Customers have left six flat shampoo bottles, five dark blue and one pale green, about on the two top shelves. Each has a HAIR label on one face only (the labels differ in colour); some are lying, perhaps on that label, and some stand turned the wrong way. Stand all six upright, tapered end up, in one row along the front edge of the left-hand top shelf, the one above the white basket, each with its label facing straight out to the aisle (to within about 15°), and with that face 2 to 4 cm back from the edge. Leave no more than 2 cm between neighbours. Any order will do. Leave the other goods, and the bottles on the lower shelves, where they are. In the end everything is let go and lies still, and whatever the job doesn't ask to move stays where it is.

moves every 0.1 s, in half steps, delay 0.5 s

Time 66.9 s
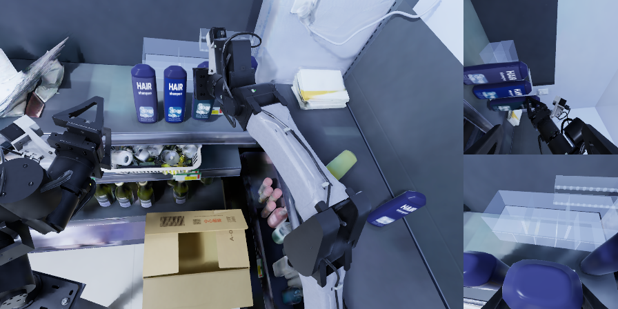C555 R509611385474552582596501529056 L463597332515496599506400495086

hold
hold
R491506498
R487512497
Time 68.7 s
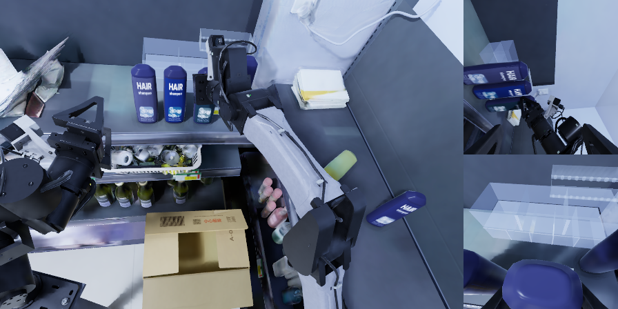C555 R509617386477552582596499527056 L463597332515496599506400495086

R491500490
R495502487
R497502486
R495502489
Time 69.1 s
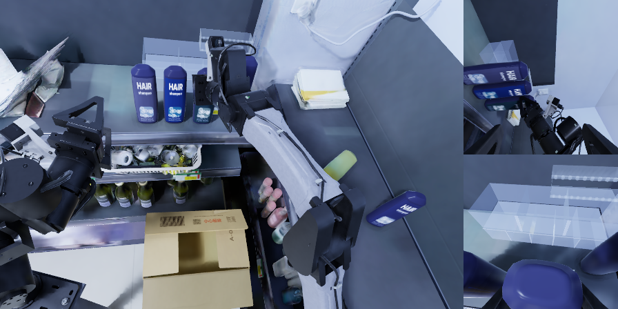C555 R509617387477551583596500527056 L463597332515496599506400495086

R495502489
R495502489
R498502490
R500502492
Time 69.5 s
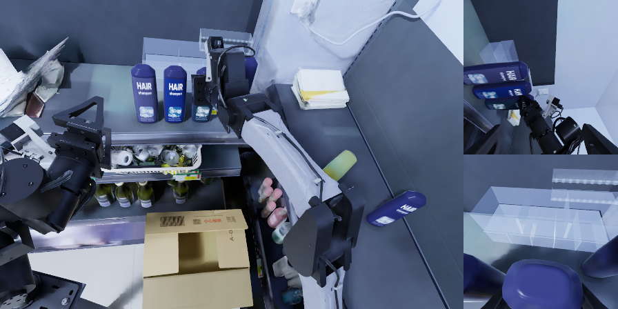C555 R509617387477549584596500527056 L463597332515496599506400495086

R503502495
R503502497
R504502499
hold
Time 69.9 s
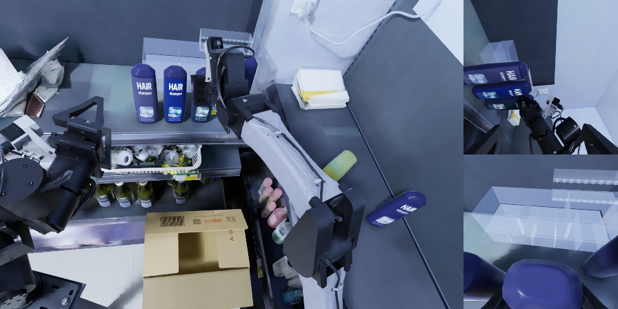C555 R508617386476549584596500527056 L463597332515496599506400495086

hold
hold
hold
hold
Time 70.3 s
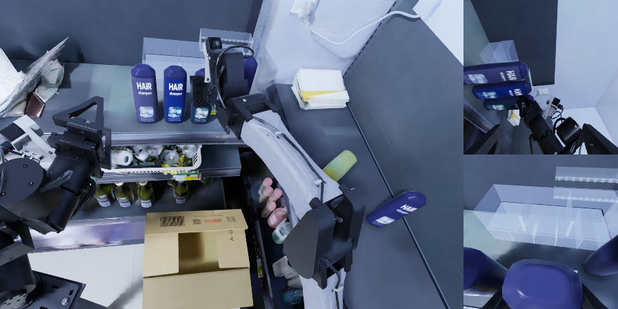C555 R508617385476550583596500528056 L463597332515496599506400495086

R504500501500500500514
R507500503500500500511
R504500501500500500510
R504506501
R505508495
R506510488
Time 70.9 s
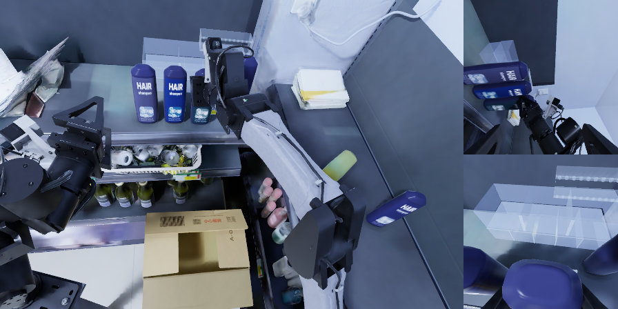C555 R508617385476551583596500528056 L463597332515496599506400495086

R508506482
R510500479
R511496477
R513496475
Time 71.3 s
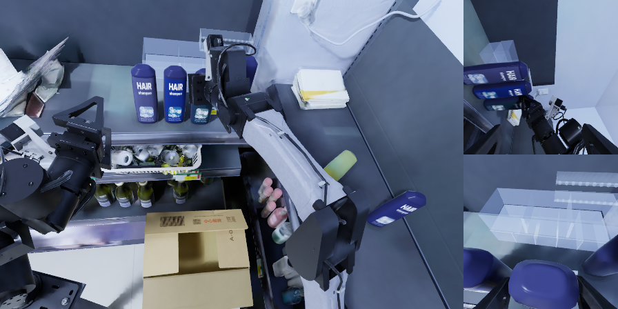C555 R508614385475549583596501528067 L463597332515496599506400495086

R512496471
R509496469
R515502474506502499500
R521510477512504499500
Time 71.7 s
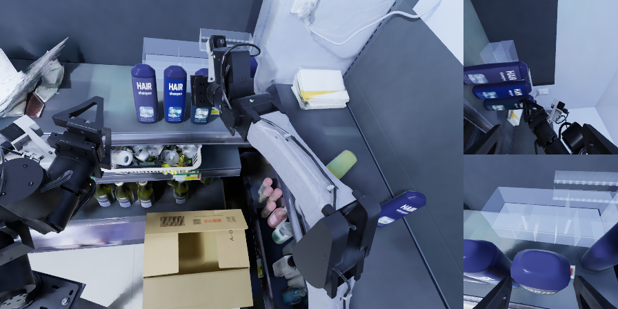C555 R510612381475550583596501528067 L463597332515496599506400495086

R540528487528508504500
R555536500543510507500
R566536518554514510500
R572522537564516510500
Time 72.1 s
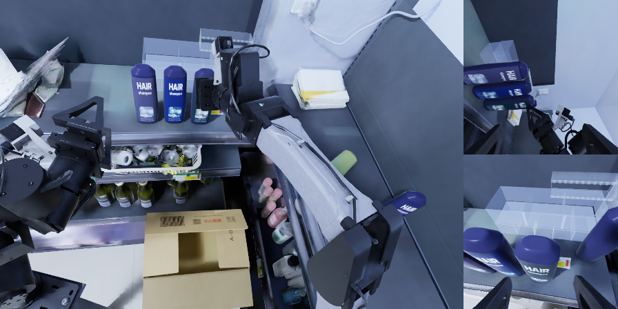C555 R512609374475551582596501529067 L463597332515496599506400495086

R576506554568520511500
R571492558568520509500
R558486556559518507500
R549512552544516502500
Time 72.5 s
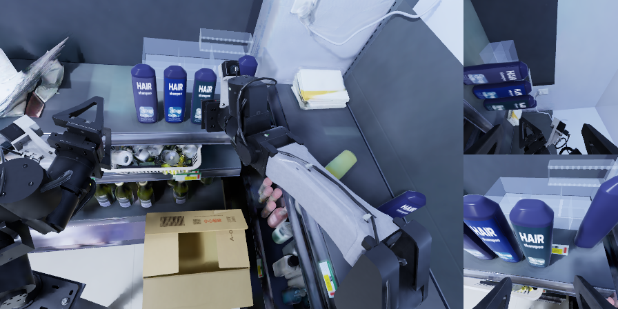C555 R518619367474544586596502528067 L463597332515496599506400495086

R545538543530516497500
R541550536521514493500
R537554528515514493500
R534556525510514491500
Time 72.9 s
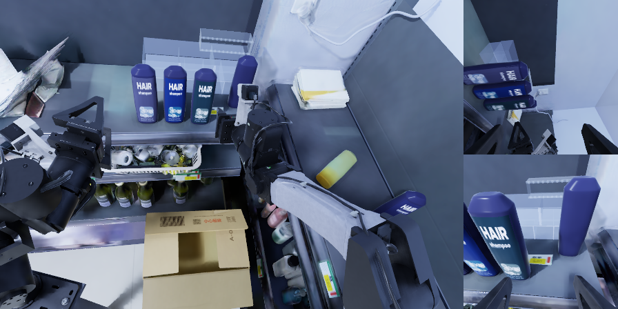C555 R528619373478517596598504522067 L463597332515496599506400495086

R532558521506512492500
R532564521504512491500
R534566521502512491500
R531570520502512489500
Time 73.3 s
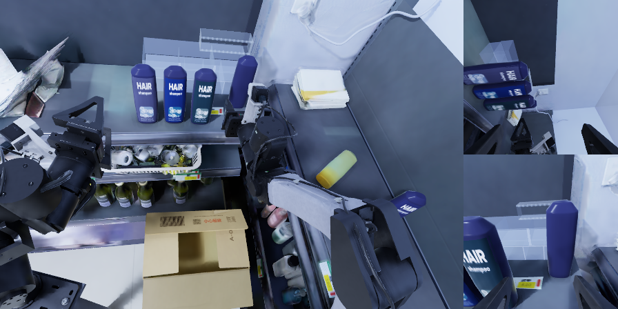C555 R532619377482503598598504518067 L463597332515496599506400495086

R529568518500512490500
R522564515500510490500
R519562512498510490500
R519560510496510491500
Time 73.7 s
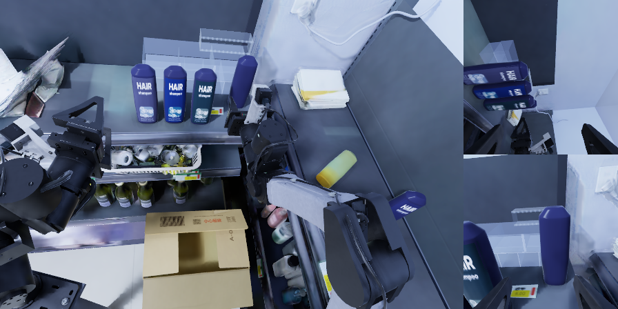C555 R535619379484497599599504517067 L463597332515496599506400495086

R519562510493510489500
R519564510493510489500
R516562509493508489500
R513548505494506493500
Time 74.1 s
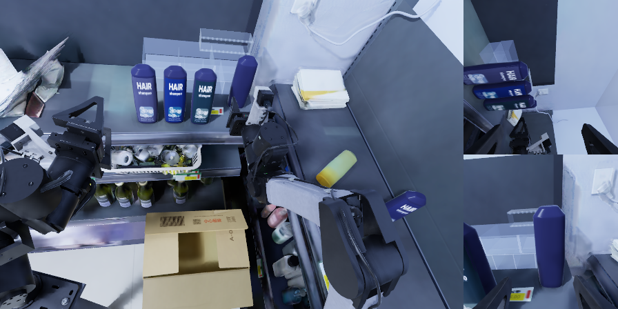C555 R536619380485495599599504516067 L463597332515496599506400495086

R507524503497504497500
hold
R498492500
R498496500
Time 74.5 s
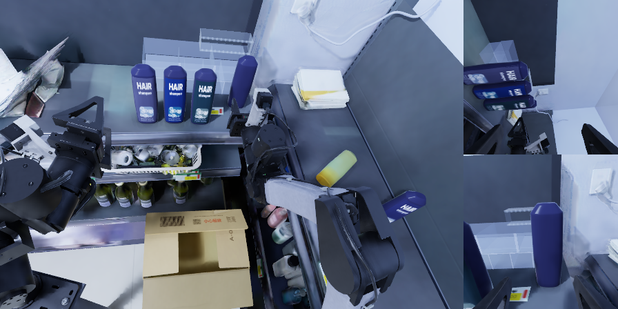C555 R537624381487496599599501513067 L463597332515496599506400495086

R496498501
R496498501
hold
hold
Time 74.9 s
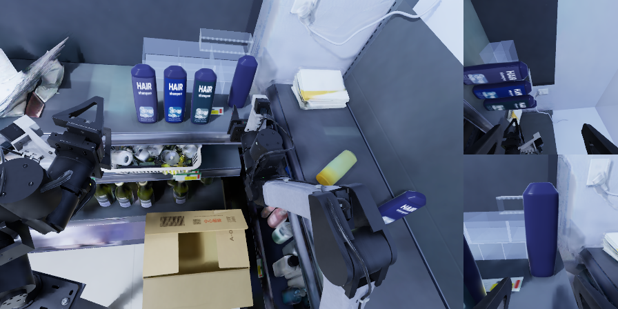C555 R539628381489498599599500511067 L463597332515496599506400495086

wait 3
R494498526498498500520
R491498551498498500520
R490500572498498500511
R493510577
R498520552491498498500
R497522548489498498500
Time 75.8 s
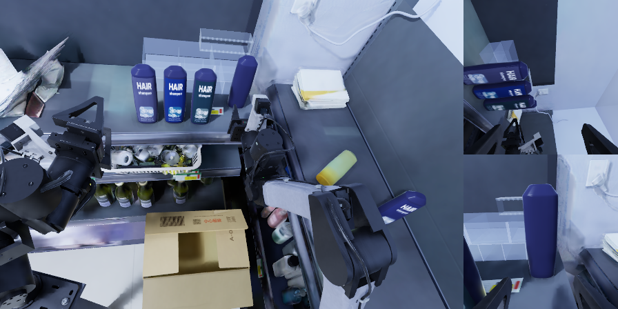C555 R539627382489497599599500511075 L463597332515496599506400495086

R494520545491496498500
R491514549493496497500
R495518534491496498500
R497520530491496498500
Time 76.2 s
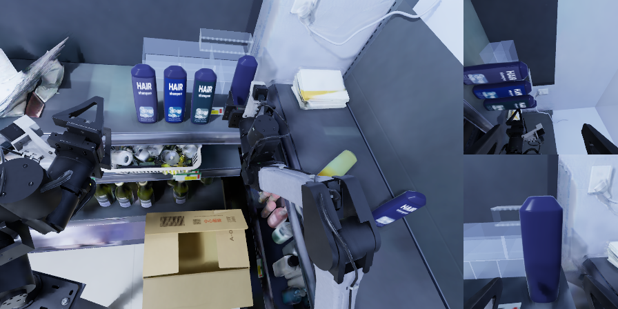C555 R538625393491494599600500509086 L463597332515496599506400495086

R496518528491494498500
R494516528493494497500
R496516526493494497500
R495516524493496497500
